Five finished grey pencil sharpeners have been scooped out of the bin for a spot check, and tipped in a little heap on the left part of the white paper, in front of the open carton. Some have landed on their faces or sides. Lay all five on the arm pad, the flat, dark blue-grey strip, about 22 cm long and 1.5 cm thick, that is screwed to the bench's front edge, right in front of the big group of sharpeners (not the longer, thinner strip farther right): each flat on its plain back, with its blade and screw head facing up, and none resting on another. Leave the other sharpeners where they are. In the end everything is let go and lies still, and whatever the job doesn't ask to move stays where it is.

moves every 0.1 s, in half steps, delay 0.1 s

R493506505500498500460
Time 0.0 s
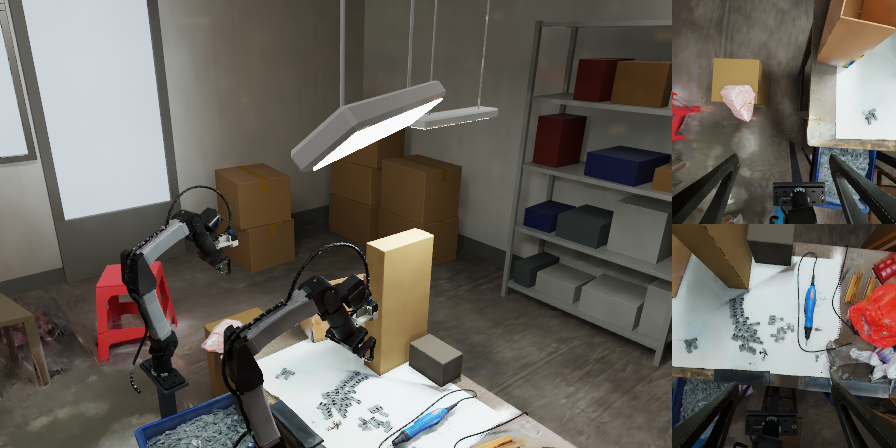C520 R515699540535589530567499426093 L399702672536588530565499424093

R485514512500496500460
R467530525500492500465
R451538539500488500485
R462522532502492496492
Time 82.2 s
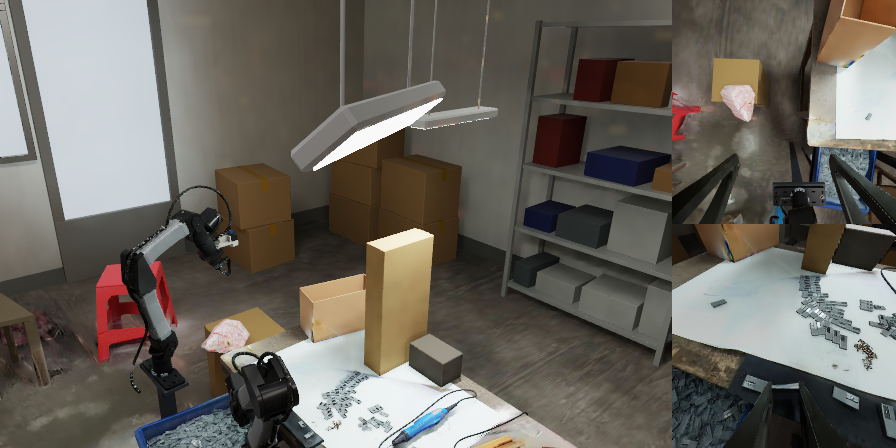C520 R462764561554553566580491441027 L399702672536588530565500424093

R519458492545546489500
R514466502541532494500
R509478507535522496500
R505478511530514499500
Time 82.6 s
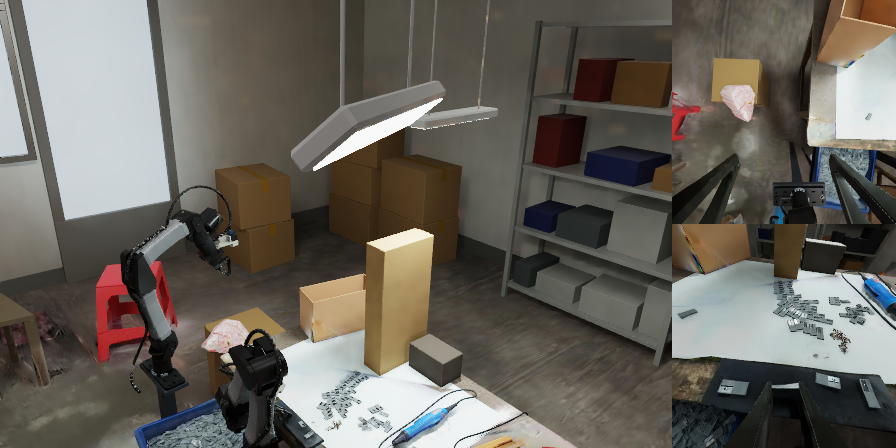C520 R464765558568544559568491427027 L399702672536588530565500424093

R500480514524508499500
R498480516522506498500
R498484518520504498500
R498486518519504496500
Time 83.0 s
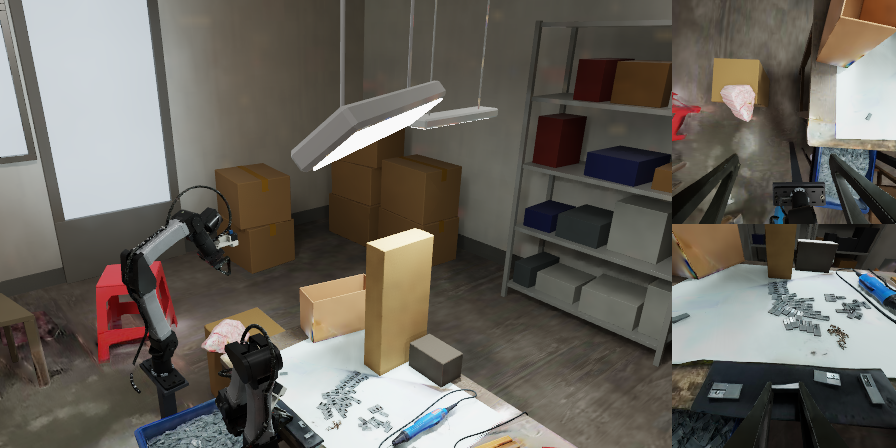C520 R465767557571541558565495424027 L399702672536588530565500424093

R496490516518502498500
R494488513514502500500
R495494511512502501500
R493498511508500503500
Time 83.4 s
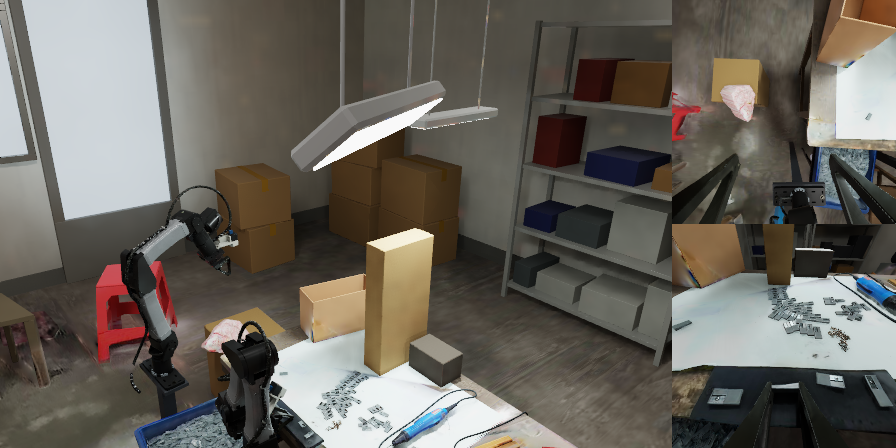C520 R466767558572536559564498423027 L399702672536588530565500424093

R493504511506500503500
R493508509
R491508507
R491506507
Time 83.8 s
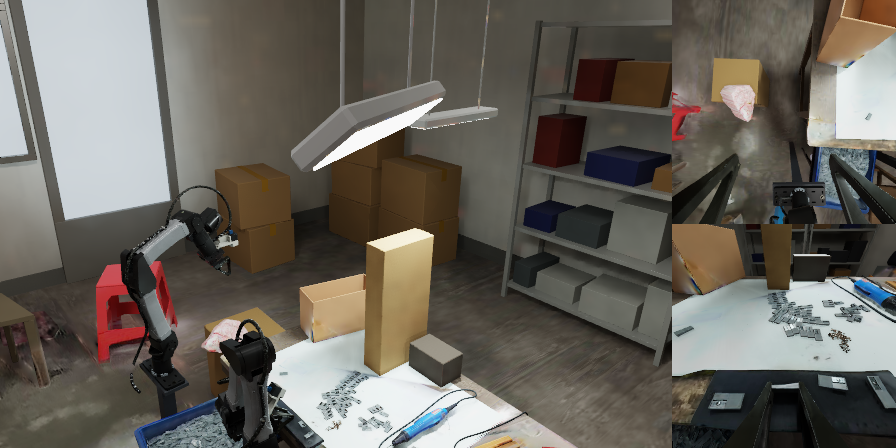C520 R466767559573532560563501422027 L399702672536588530565500424093

R491506505497498506500
R491508505497498506500
R491508505497498506500
R491508505497498506500
R491508505495498508500
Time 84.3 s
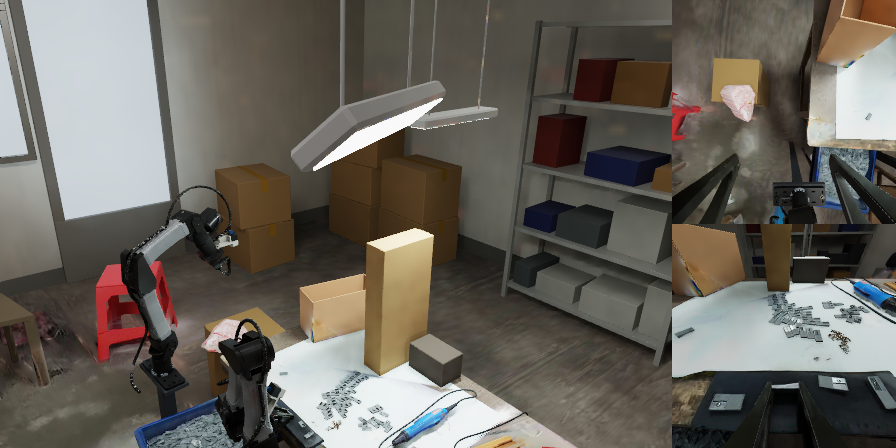C520 R466767559574531560563501422027 L399702672536588530565500424093

R491508505495498508500
R491508505495498508500
R491508505495498508500
R491506505497498508500
R493508505497498508500
R493506505497498508500
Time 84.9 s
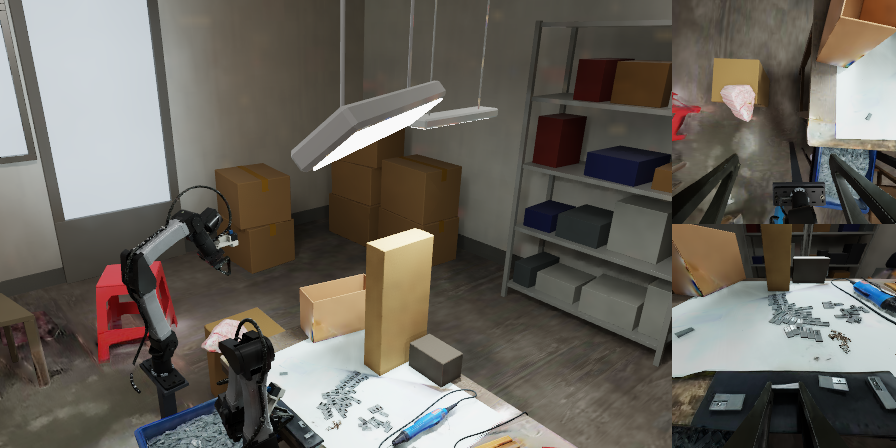C520 R466767559574531560563501422027 L399702672536588530565500424093

R496502504497498506519
R498500502497498506519
R498500502497498506512
hold
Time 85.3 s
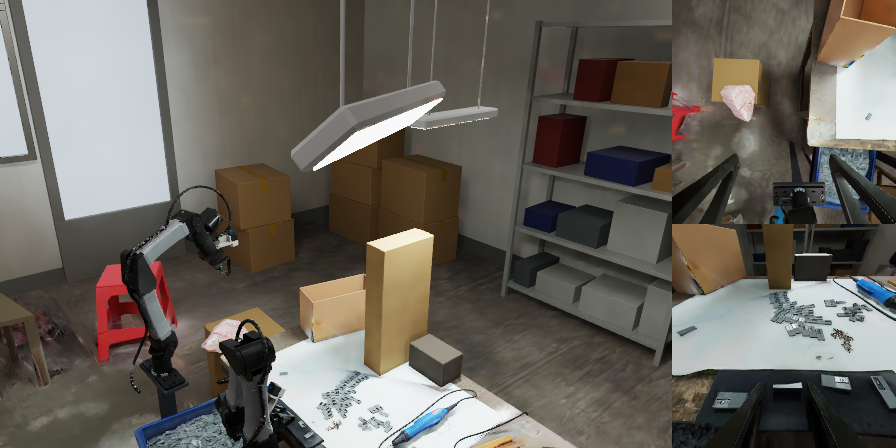C520 R465767560573533560564501423045 L399702672536588530565500424093

hold
hold
hold
hold
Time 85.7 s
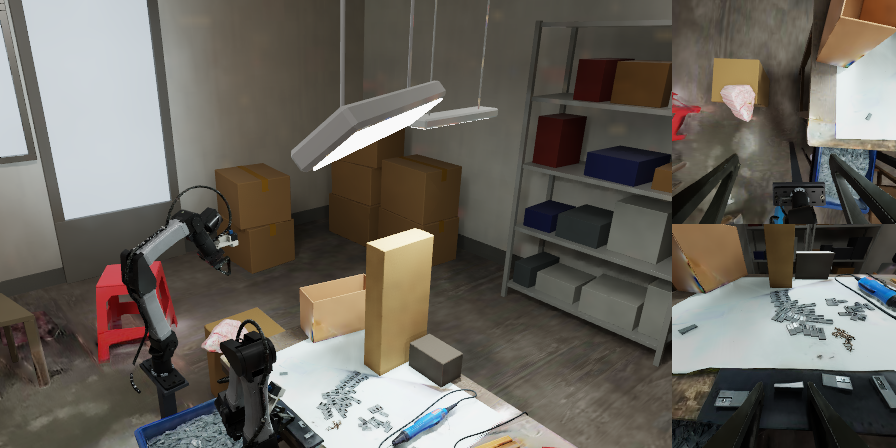C520 R465767560572534560564501423045 L399702672536588530565500424093

hold
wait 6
R502496498
R502492498
R502488498500500500500
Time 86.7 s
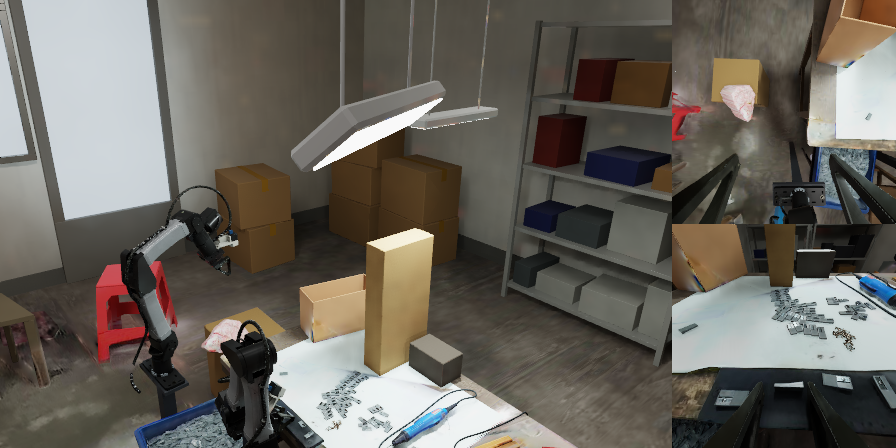C520 R465767560571535561564501423045 L399702672536588530565500424093

R502486500
R502478500498502500500
R504468500496502500500
R504464504491502505500
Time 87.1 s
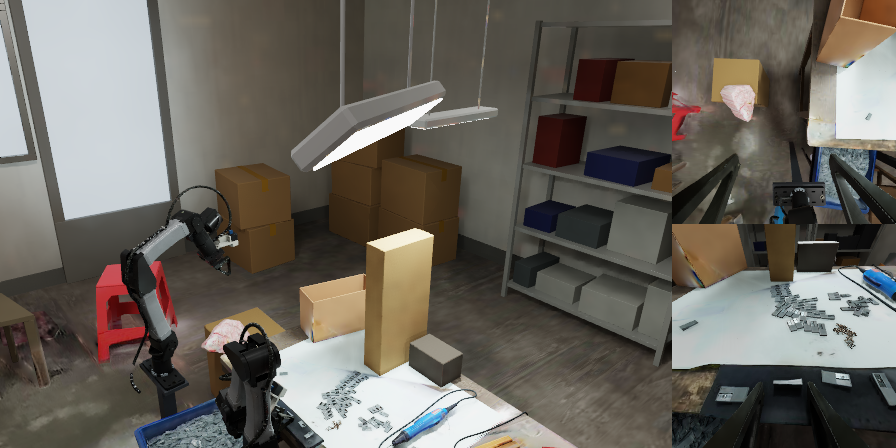C520 R465768559569539560565502424045 L399702672536588530565500424093

R503460506489502511500
R503466508482502514500
R503472506476500517500
R504478504472498519500
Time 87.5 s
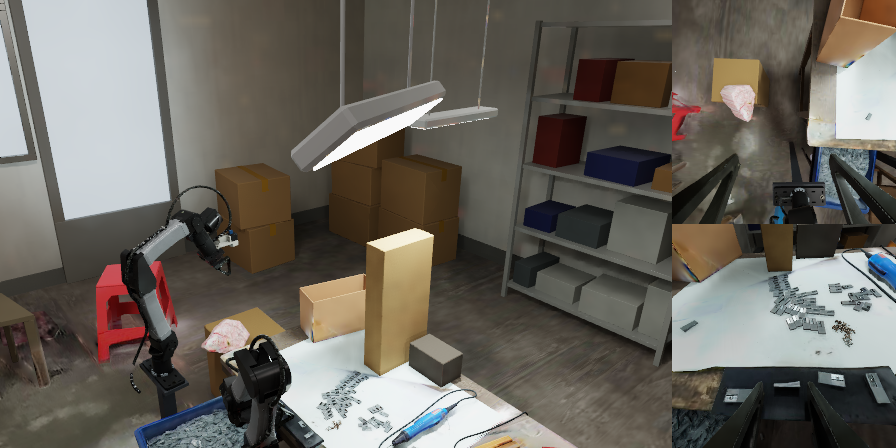C520 R465764559564552556563505423045 L399702672536588530565500424093

R504482502470498521500
R502484502469496523500
R502484504469496523500
R499484506471494525500
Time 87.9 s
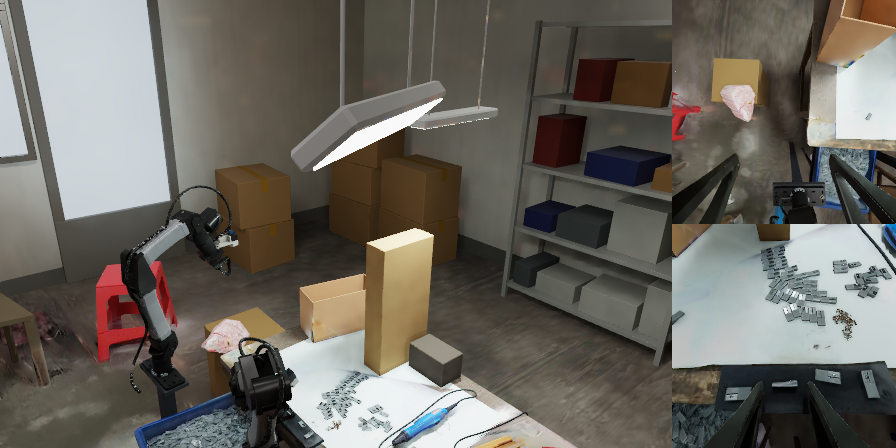C520 R465763558555570545561503421045 L399702672536588530565500424093

R499484508473494525500
R499484508473494527500
R499484508473494527500
R499484508473492527500
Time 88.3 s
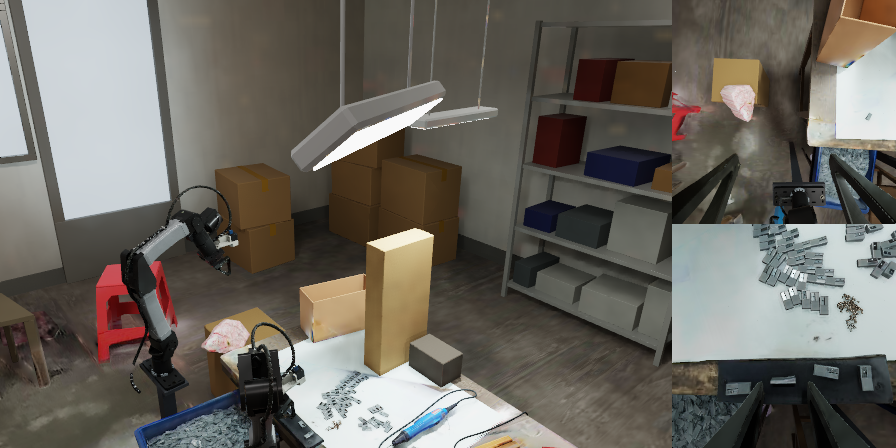C520 R466763558541585533560502420045 L399702672536588530565500424093

R499486506473492527500
R501488506473492527500
R501488506473492527500
R501488506473492527500
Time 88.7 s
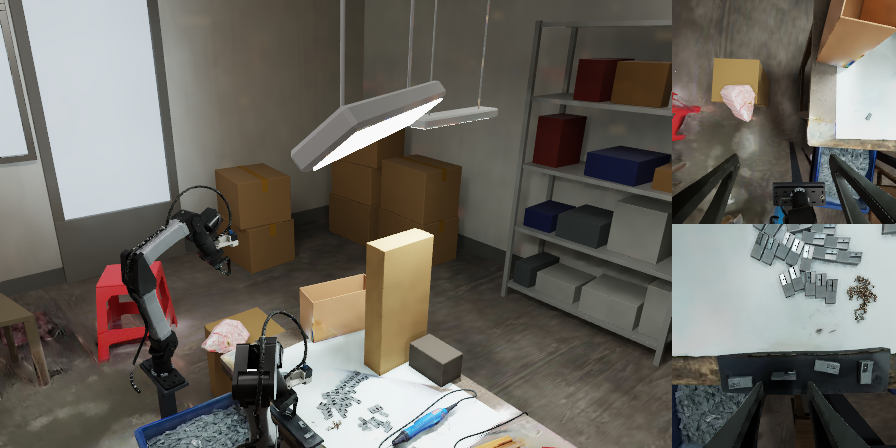C520 R465763558523595519560502420045 L399702672536588530565500424093

R501488506473492527500
R504488504473492527500
R504488502473492527500
R504488500473492529500
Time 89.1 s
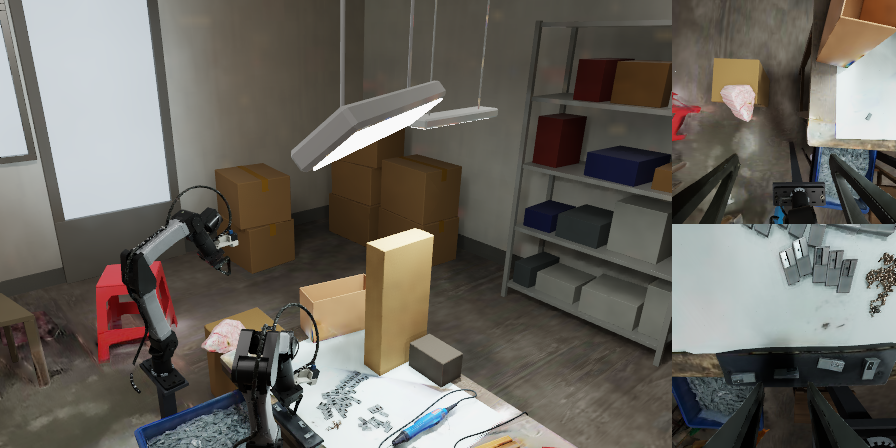C520 R465762559505600505559502419045 L399702672536588530565500424093

R504488498471492529500
R504490498473492527500
R504490496473490525500
R503490494478490518500
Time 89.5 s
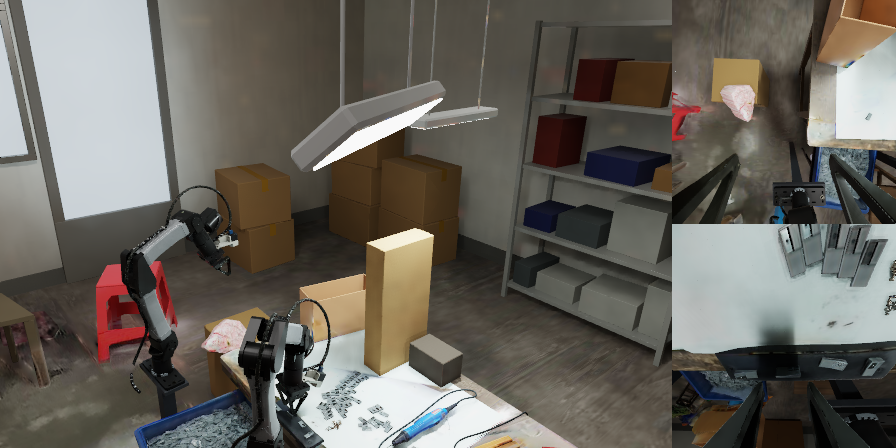C520 R466762560487599492559501419045 L399702672536588530565500424093

R505490492483492512500
R505494492489492505500
R509498495492494499500
R510504497496494496500
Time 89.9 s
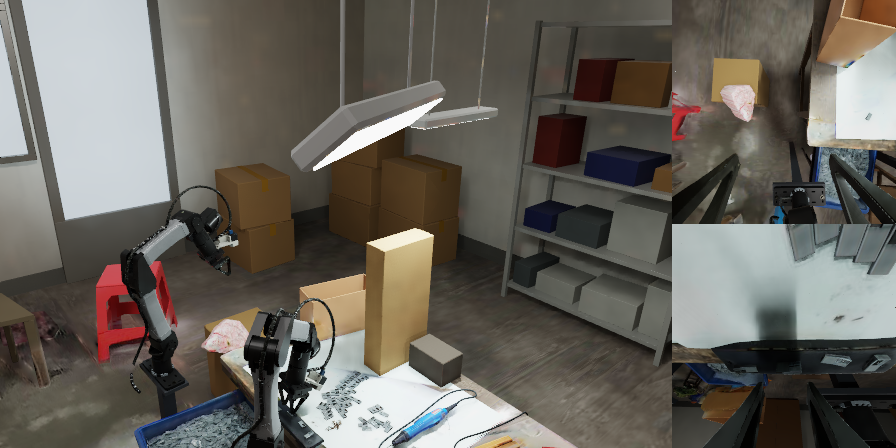C520 R465762560477596485559501420045 L399702672536588530565500424093

R514508500497494494500
R514512500497494494500
R514518500497494494500
R514522500497494492500
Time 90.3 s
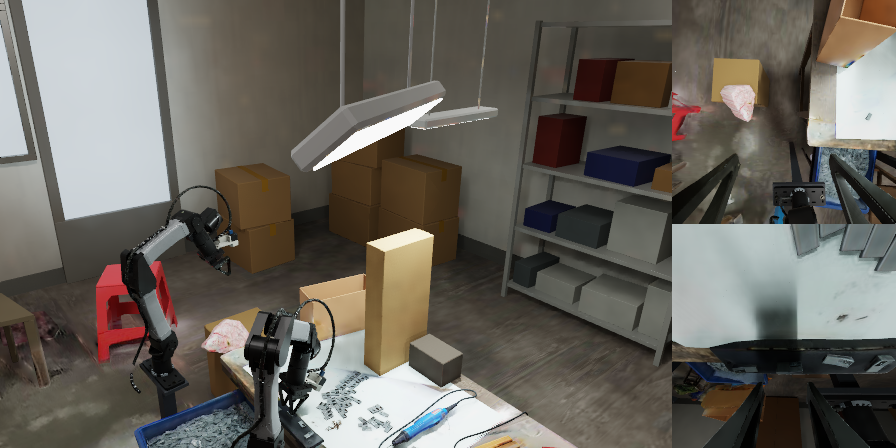C520 R464762559476596484560502420045 L399702672536588530565500424093

R516522502497494492500
R516518504499494492500
R518518504499494492500
R516520502499496492500
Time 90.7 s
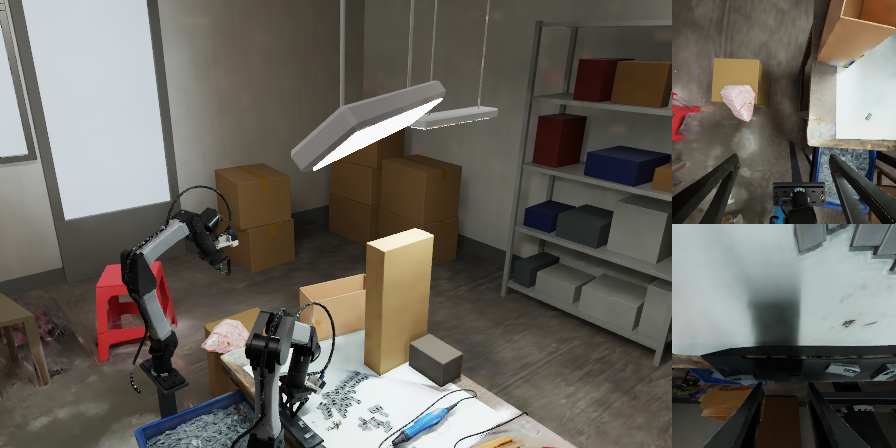C520 R464765559476596483560501420045 L399702672536588530565500424093

R516520502499496492500
R516514502499496492500
R516510504499496490500
R516506504499496490500
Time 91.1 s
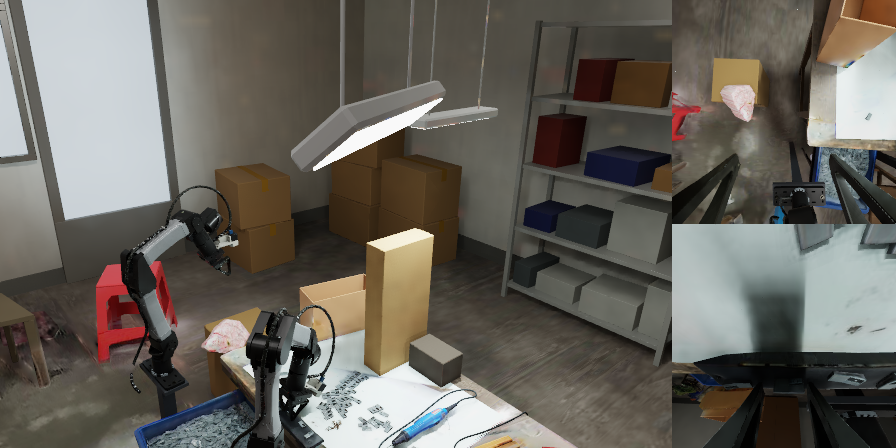C520 R464767559476596484560502420045 L399702672536588530565500424093

R516506502497496492500
R516504500497496492500
R516504500497496492500
R516502500499496492500
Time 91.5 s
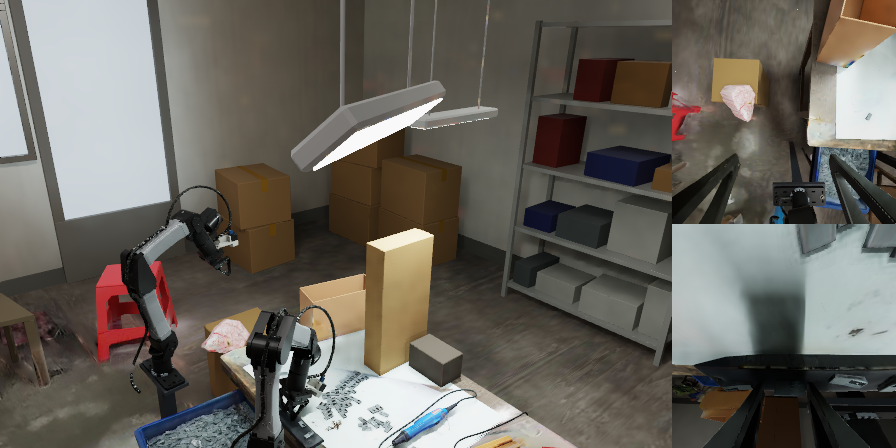C520 R464767559476596484560502420045 L399702672536588530565500424093

R514500502499496492500
R512500503499496494500
R510500503
R504500502
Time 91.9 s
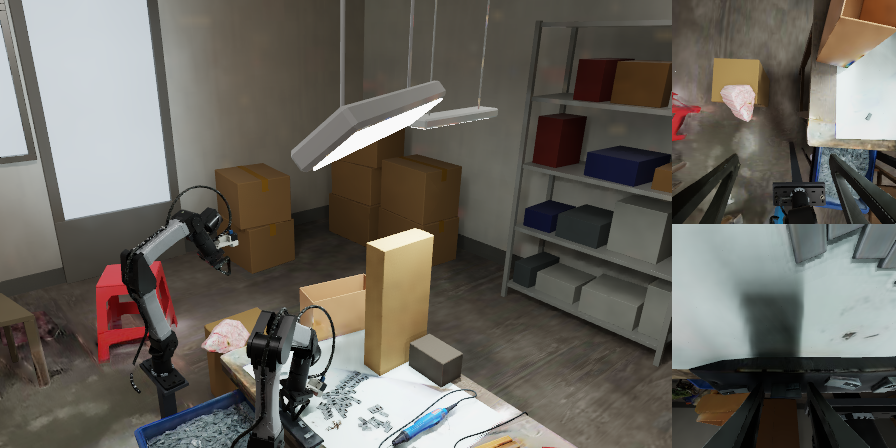C520 R466768559478596483561499421045 L399702672536588530565500424093

hold
hold
hold
R500498502502500500495
R502498504502500500495
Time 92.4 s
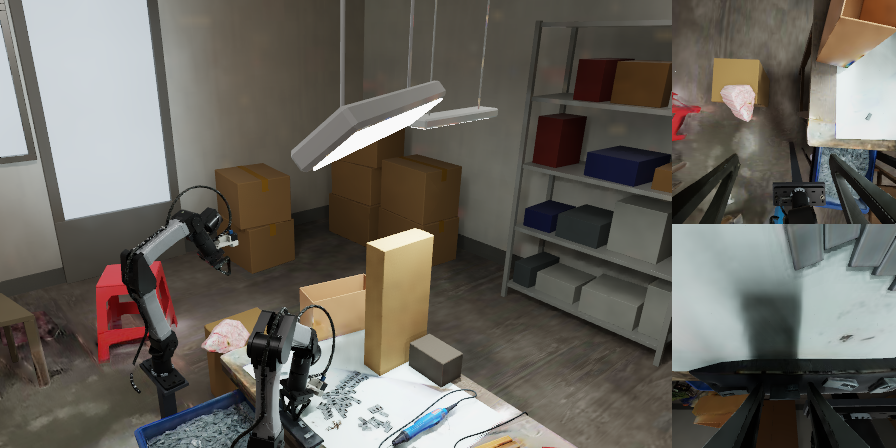C520 R466768559479596482562499421044 L399702672536588530565500424093

R502498504502500500494
R502498504500500500494
R500498502500502500494
R500500502500502500494
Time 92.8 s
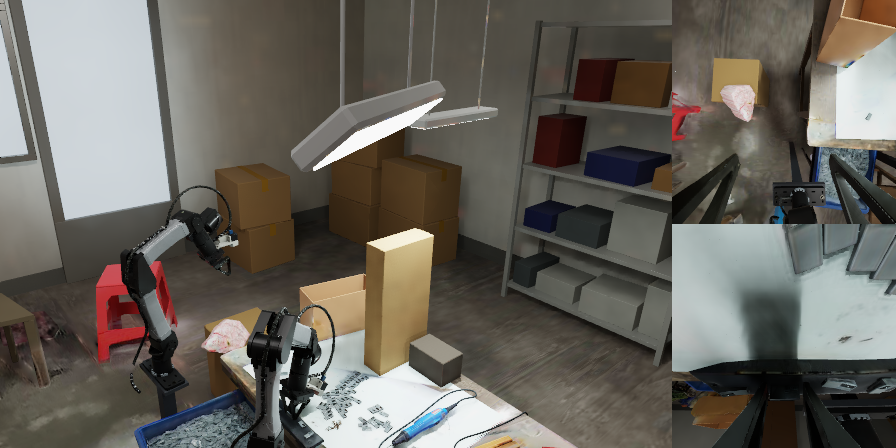C520 R466768559480596482562499422037 L399702672536588530565500424093

R498500500500502502494
R498500500500502502494
R498500500500502502494
R498500500500502502494
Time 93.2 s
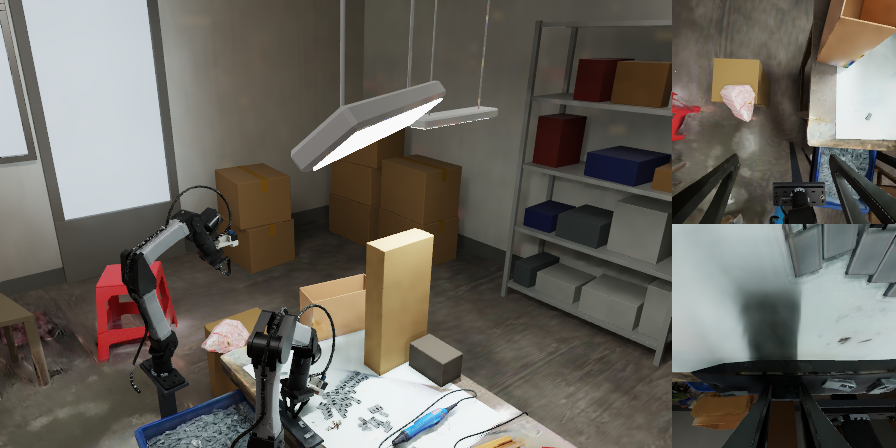C520 R467768560480596482562499422028 L399702672536588530565500424093

R498500500500502502494
R498500500500502502495
R500490500500500500495
R500480500500500500507
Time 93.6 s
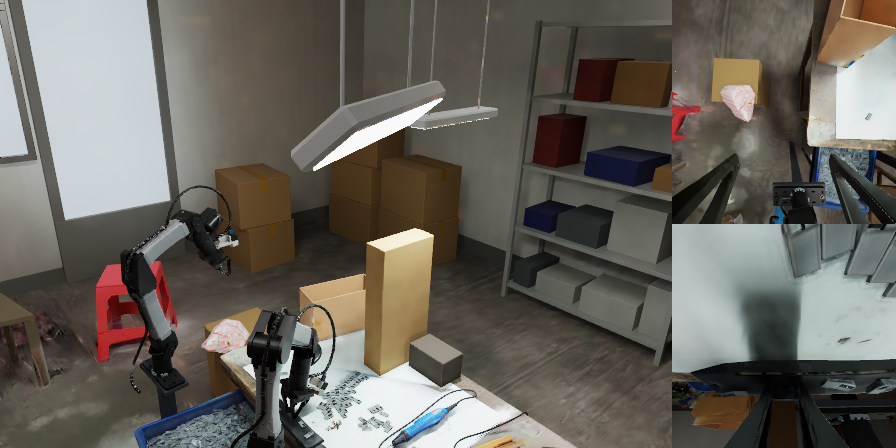C520 R467768560480596482562499422027 L399702672536588530565500424093

R500468498505500494500
R501460492507502491500
R500462486514504481500
R502466484521504474500
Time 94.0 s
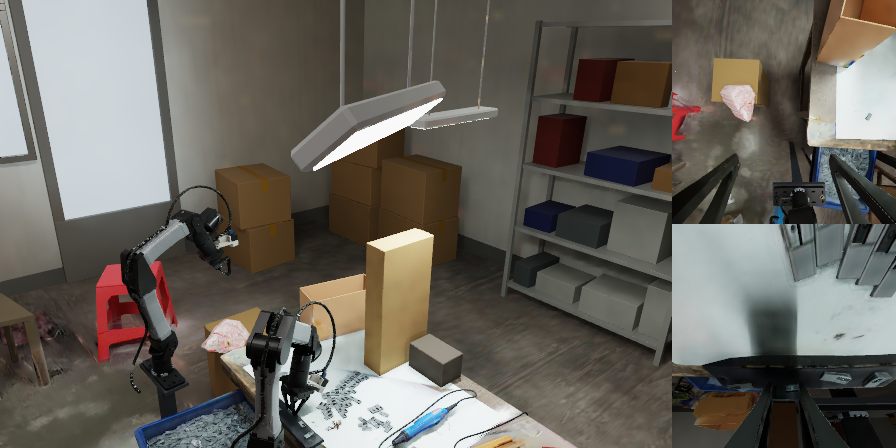C520 R467764560481597485561500421027 L399702672536588530565500424093

R502478480522504468500
R506486487526506465500
R509492493528506461500
R512494497531508459500
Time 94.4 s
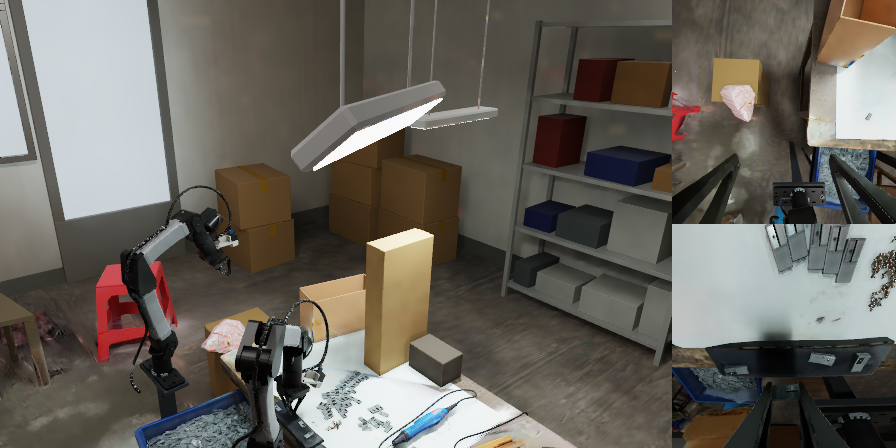C520 R466761557495600496560500420027 L399702672536588530565500424093

R516492502533508457500
R518492502533510455500
R520490502535512456500
R520488504537512454500
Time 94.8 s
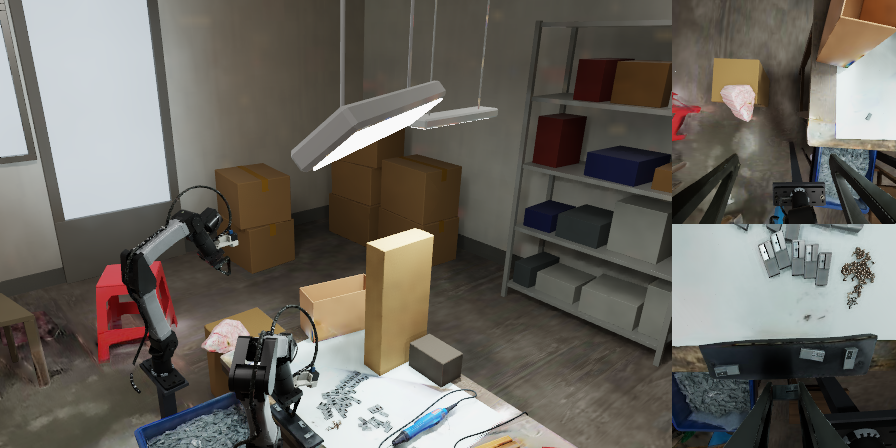C520 R466761553513599508559498419027 L399702672536588530565500424093

R522488502537514452500
R522486502537514452500
R524484503539516452500
R526482501542516450500
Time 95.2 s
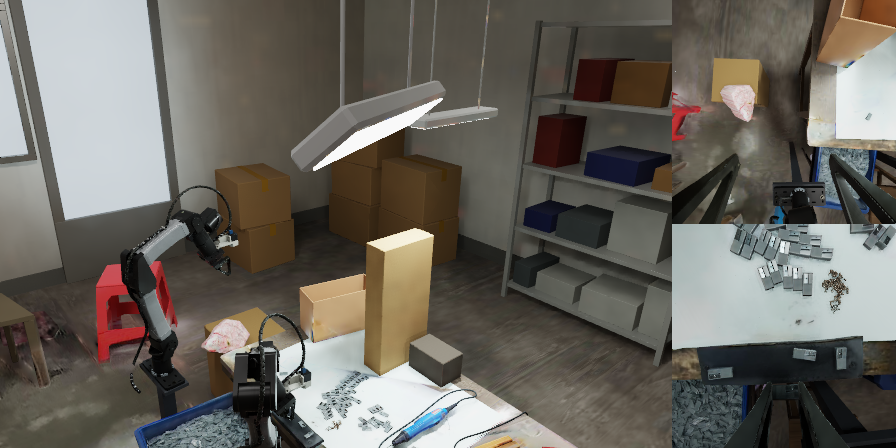C520 R466762551533592520558497418027 L399702672536588530565500424093

R526482501542516448500
R526480499542516448500
R526478499544518450500
R526478497544518450500
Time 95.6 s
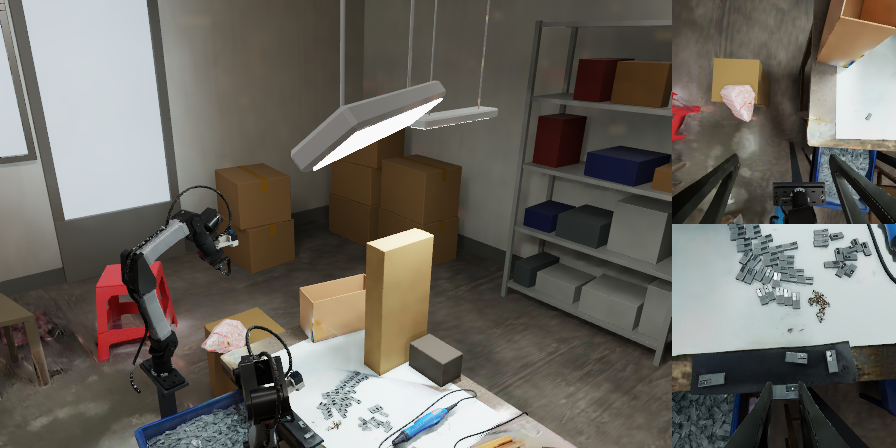C520 R467762550553579531555496417027 L399702672536588530565500424093

R526482497541516452500
R525484497541514454500
R520490498536510464500
R516494502533508473500
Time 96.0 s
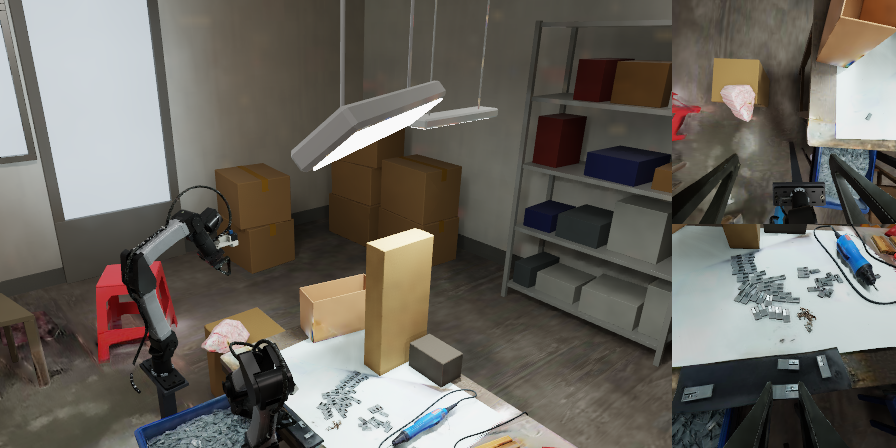C520 R469763548570561537551494414027 L399702672536588530565500424093

R511496505528506485500
R509500507523502490500
R505502507519500492500
R504504504513498493500
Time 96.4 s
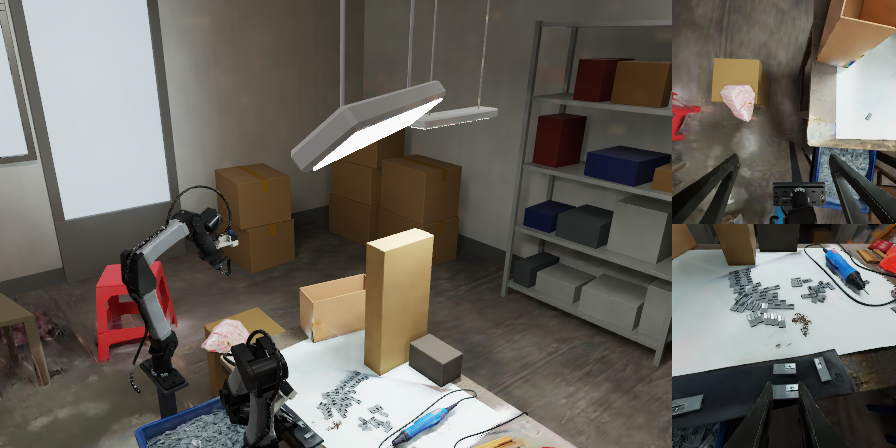C520 R471765548575553538547497412027 L399702672536588530565500424093

R503504506511498493500
R504504504511498493500
R504504504509498493500
R504504502509498493500
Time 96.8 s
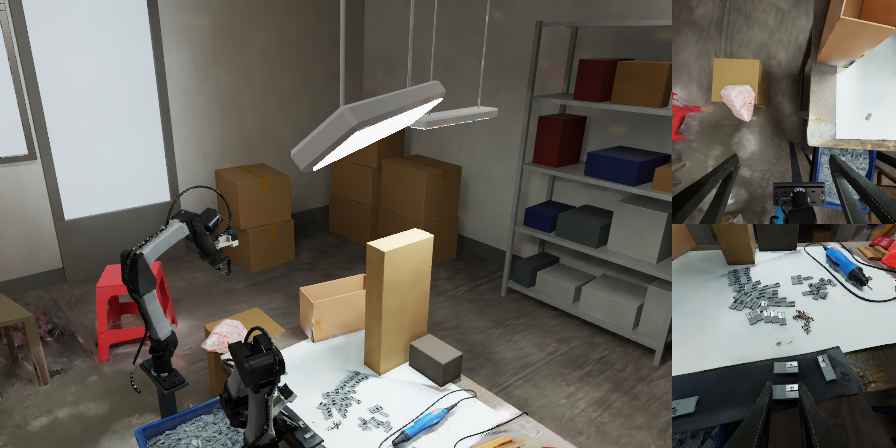C520 R470767548576553539547498412027 L399702672536588530565500424093

R504498502509496495500
R502498500506496497500
R502498498504496496500
hold
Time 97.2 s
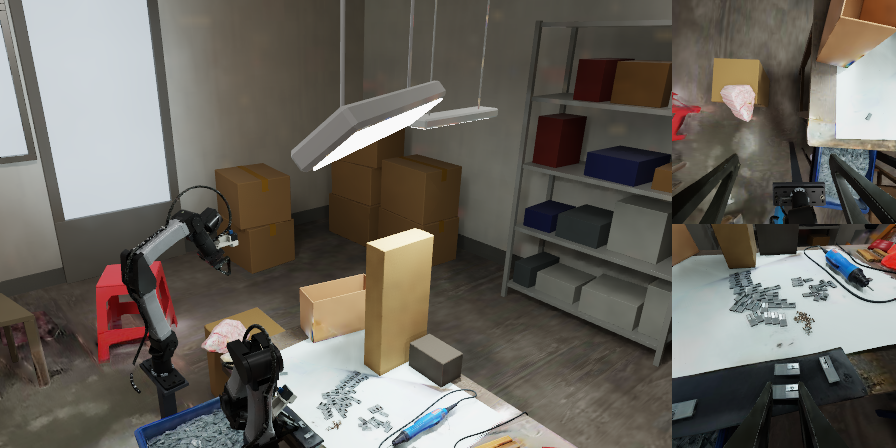C520 R471768549577550540547500411027 L399702672536588530565500424093

hold
R502498498504498498514
R502498498502498498513
R500498500502498498509
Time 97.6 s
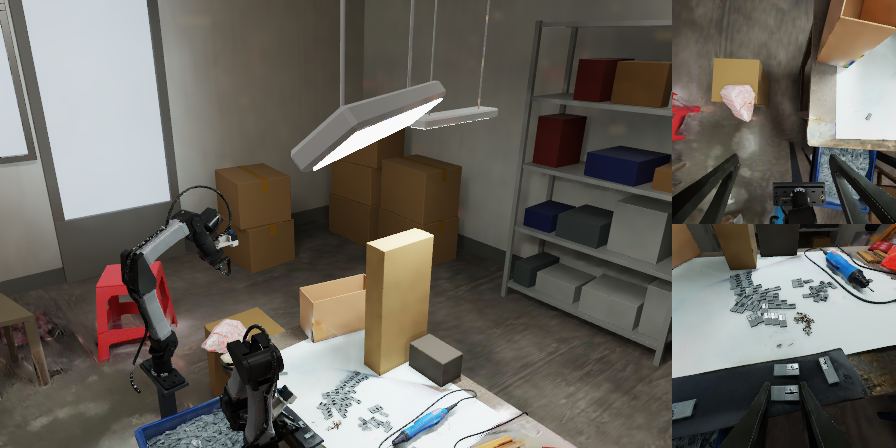C520 R471768549577549541547500412035 L399702672536588530565500424093

hold
hold
hold
R502494500
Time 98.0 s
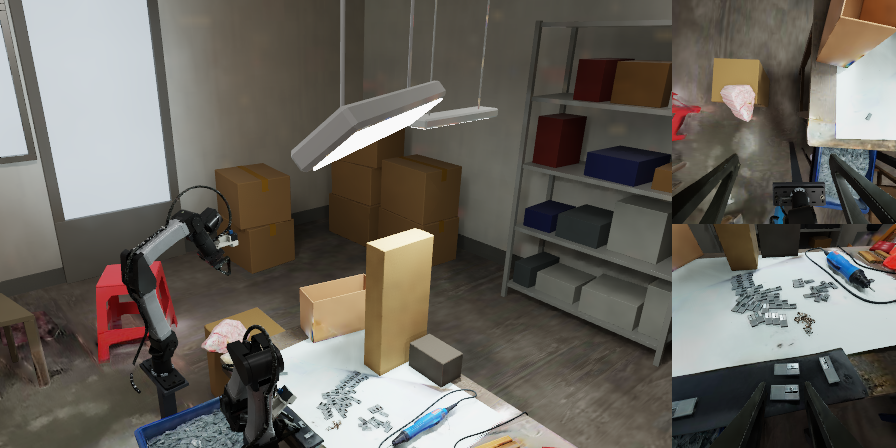C520 R471768549576549542548501412039 L399702672536588530565500424093

R502490500
R502474500
R502460498
R499446506496496502500
R498438516492492503500
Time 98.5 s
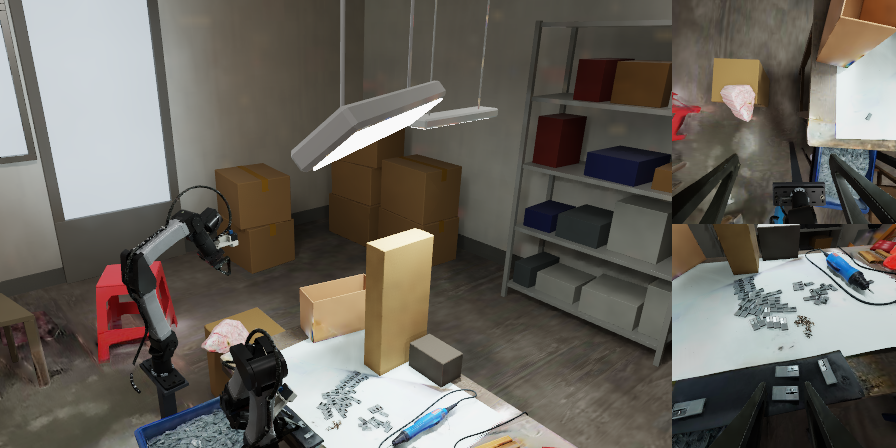C520 R471764549575549543548504412039 L399702672536588530565500424093

R497450530485484508500
R494468538479476512500
R489488549474468513500
R477496562474462517500
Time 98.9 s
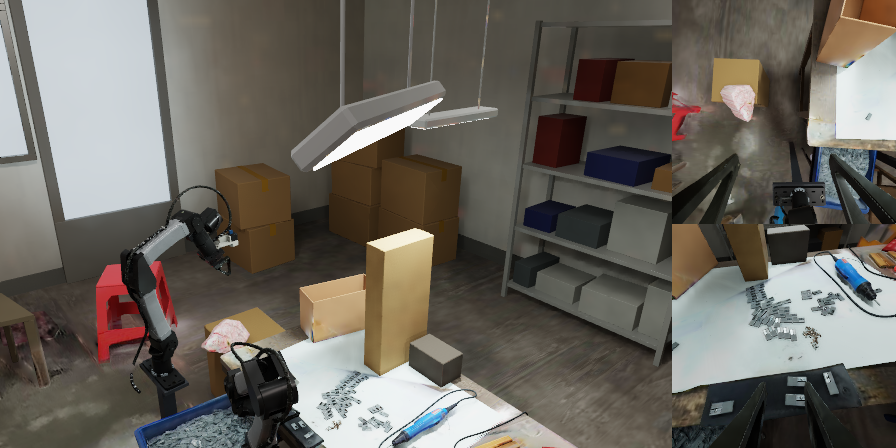C520 R471757553570554546553505415039 L399702672536588530565500424093

R469500577476456521500
R464498591477452526500
R461498598479448528500
R458498604479446530500
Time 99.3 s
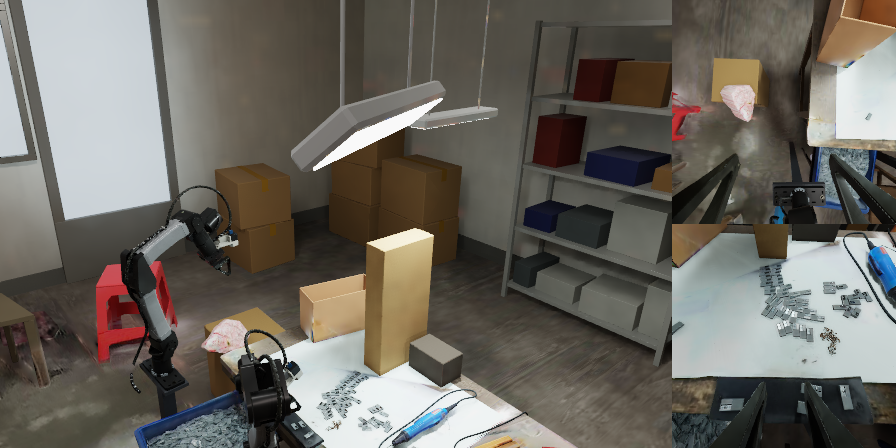C520 R470758560557567547565498424039 L399702672536588530565500424093

R456498604479444528500
R454496606479444528500
R456496604479444528500
R459496600477444526500
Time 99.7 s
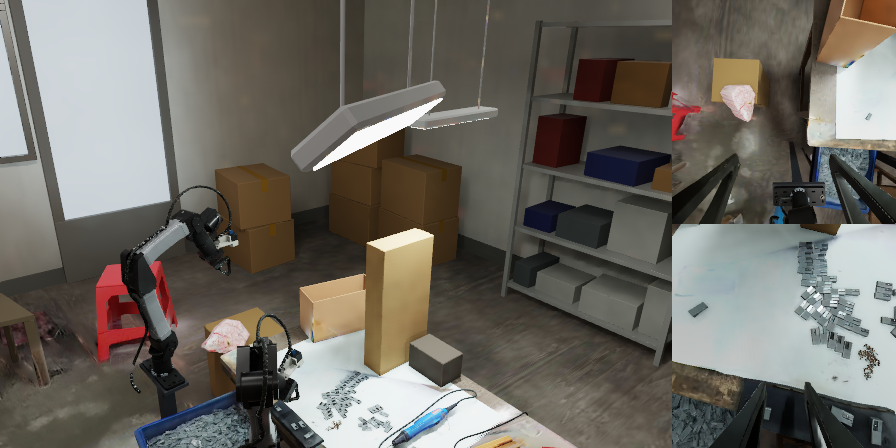C520 R467759572538581545580496440039 L399702672536588530565500424093

R461498594475446523500
R460500586472446521500
R463504582470448521500
R465506577468450519500
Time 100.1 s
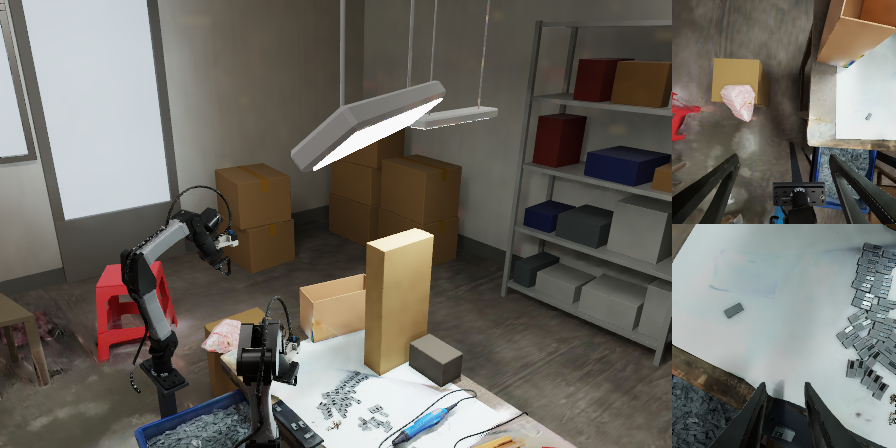C520 R463759587520590539592497461039 L399702672536588530565500424093

R468508571466452516500
R471510563464452514500
R478508538473464511500
R481508528475468511500
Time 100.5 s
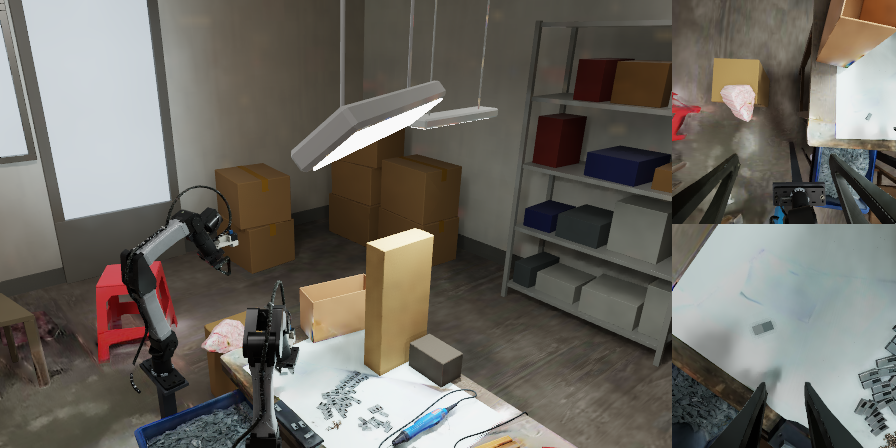C520 R460759600509596527598496482039 L399702672536588530565500424093

R484508520475472509500
R484506532477474510500
R487508529479478508500
R488510519481482508500
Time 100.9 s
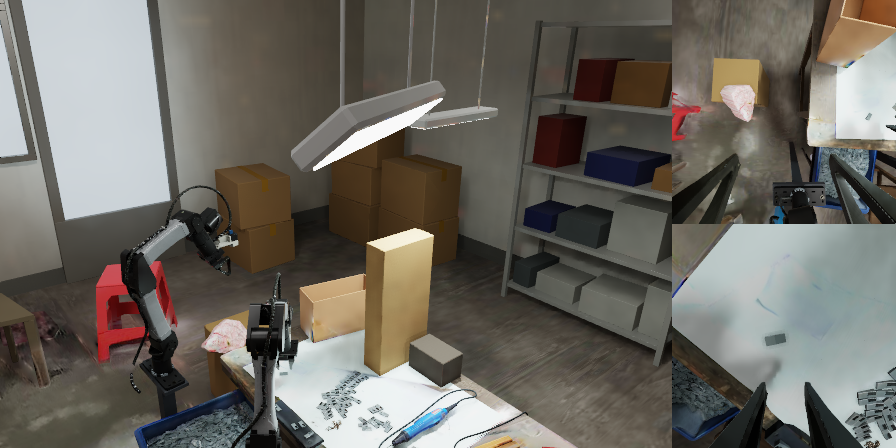C520 R458760606505598517600496496039 L399702672536588530565500424093

R489508513483484506500
R489506513485486506500
R489506509489490507500
R491506509489490507500
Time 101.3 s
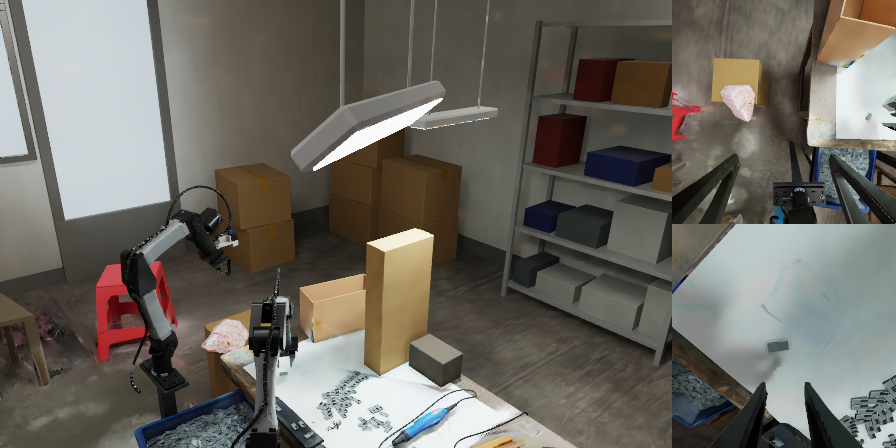C520 R458760608504599511600496502039 L399702672536588530565500424093

R491508511489490507500
R488508517489490507500
R489510513491492507500
R489508505493494507500
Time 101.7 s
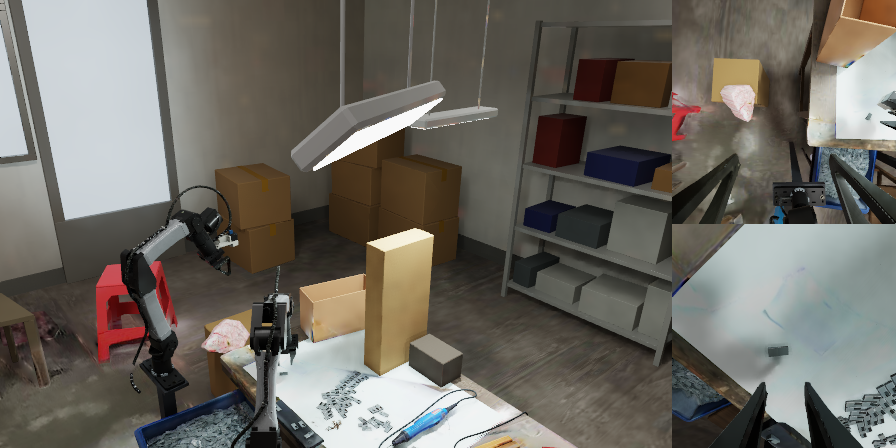C520 R458760611504600507600496507039 L399702672536588530565500424093

R488508499495496508500
R490506503497498508500
R489506505499498508500
R489506507499498508500
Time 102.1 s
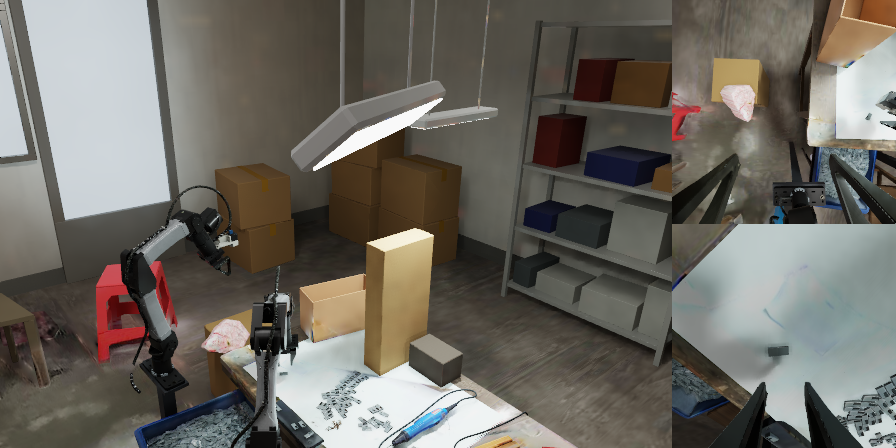C520 R458760610504600505600496508039 L399702672536588530565500424093

R491506505499498508500
R493504505
R498502502
hold
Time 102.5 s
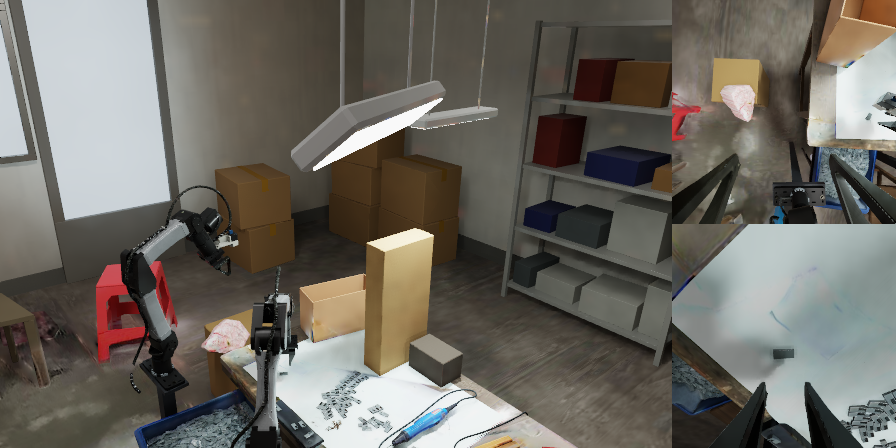C520 R456761611501600504600499509039 L399702672536588530565500424093

hold
hold
hold
R500502502498500498500
R500504502496500498500
